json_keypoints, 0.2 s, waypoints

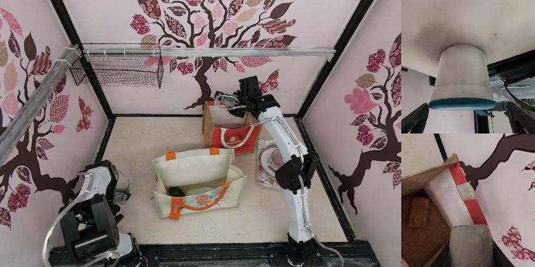R 562 -98 276, 72 26 -65, 70 -33 64, 43. L 110 425 91, -45 30 -84, -57 -82 2, 95. Camera -124 68 896, 64 -3 -77, -2 -100 2
{"right": {"points": [476.4, -129.7, 354.0, 540.7, -88.1, 256.4, 584.3, -108.8, 296.5]}, "left": {"points": [164.1, 389.4, 192.3, 77.0, 377.6, 92.3, 142.8, 472.2, 90.2]}}

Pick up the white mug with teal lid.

{"right": {"points": [498.9, -132.4, 298.0, 550.9, -92.5, 194.0, 592.5, -108.9, 221.9]}, "left": {"points": [153.1, 401.8, 167.4, 68.3, 392.5, 65.0, 135.2, 487.3, 66.7]}}
